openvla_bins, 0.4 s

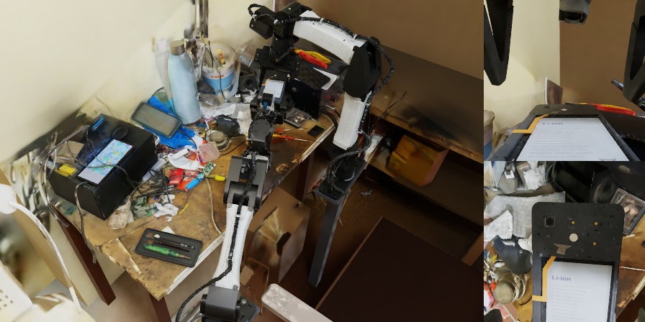R 102 -272 1336, -7 42 90, 98 22 -3, 93. L 97 -216 1363, 20 -92 32, 98 16 -15, 68. Camera 1040, 0 -68 -74

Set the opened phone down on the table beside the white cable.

128 128 129 129 129 128 254 128 128 128 128 128 128 151
